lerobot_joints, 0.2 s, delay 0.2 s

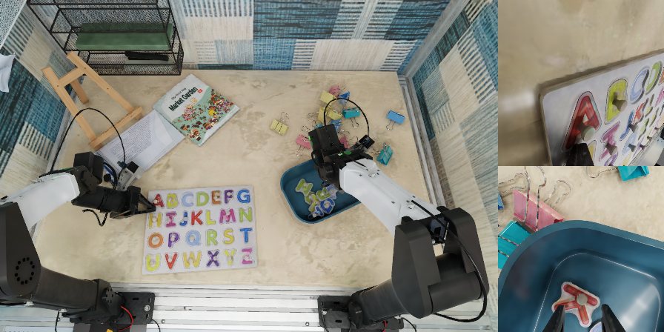R joints 16 98 59 -35 27 61, 353 -281 49, 35 -37 -86, -74 -67 -1, 28. L joints 11 97 47 -45 39 9, 249 244 18, 3 -64 -77, 6 -77 64, 0. Camera 47 -41 791, 40 2 -92, 2 -100 -1
{"right_j1.pos": 16.0, "right_j2.pos": 97.6, "right_j3.pos": 58.9, "right_j4.pos": -35.2, "right_j5.pos": 27.3, "right_j6.pos": 60.6, "right_grip.pos": 30, "left_j1.pos": 10.7, "left_j2.pos": 97.0, "left_j3.pos": 46.5, "left_j4.pos": -45.2, "left_j5.pos": 39.0, "left_j6.pos": 9.2, "left_grip.pos": 0}

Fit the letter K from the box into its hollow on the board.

{"right_j1.pos": 15.5, "right_j2.pos": 101.0, "right_j3.pos": 57.5, "right_j4.pos": -30.9, "right_j5.pos": 27.0, "right_j6.pos": 59.7, "right_grip.pos": 30, "left_j1.pos": 10.5, "left_j2.pos": 97.6, "left_j3.pos": 45.6, "left_j4.pos": -44.3, "left_j5.pos": 35.2, "left_j6.pos": 8.3, "left_grip.pos": 0}
